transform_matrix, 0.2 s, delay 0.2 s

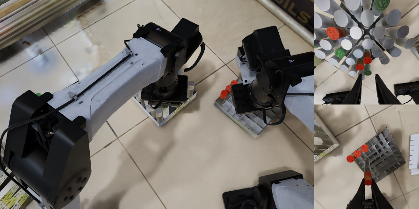R 229 -228 112, 23 -5 -97, -1 -100 5, 15. L 268 -31 103, 2 -1 -100, -23 -97 0, 30. Camera 6 0 705, 40 -1 -92, -15 -99 -5
right matrix: 0.973 -0.010 0.230 0.229 0.002 -0.999 -0.051 -0.228 0.231 0.050 -0.972 0.112; gripper: 0.015
left matrix: 0.973 -0.230 0.017 0.268 -0.230 -0.973 -0.009 -0.031 0.019 0.005 -1.000 0.103; gripper: 0.030

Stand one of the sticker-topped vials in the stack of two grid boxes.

right matrix: 0.994 -0.009 0.108 0.239 -0.005 -1.000 -0.031 -0.229 0.108 0.030 -0.994 0.098; gripper: 0.009
left matrix: 0.973 -0.230 -0.003 0.268 -0.230 -0.973 0.011 -0.029 -0.005 -0.010 -1.000 0.093
